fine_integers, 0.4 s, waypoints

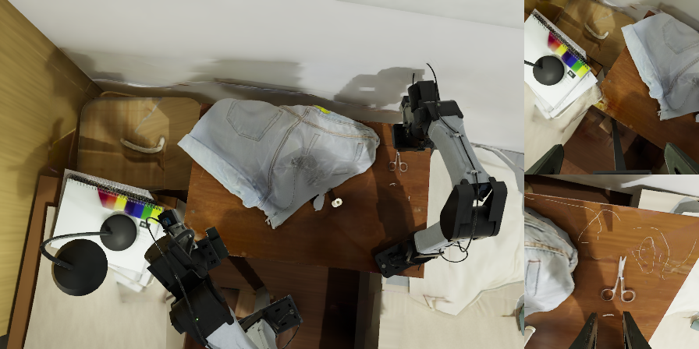R 275 -331 80, -6 5 -100, -42 -91 -3, 24. L 272 271 319, 48 -2 -88, 0 -100 3, 92. Camera 208 132 1248, 14 -7 -99, -43 -90 0
27467,-33094,7962,-30258,6692,1062,2440,27161,27103,31914,30187,178,7731,9220

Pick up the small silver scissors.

27404,-34178,5389,-30064,7649,2039,2420,27161,27103,31915,30187,178,7732,9220
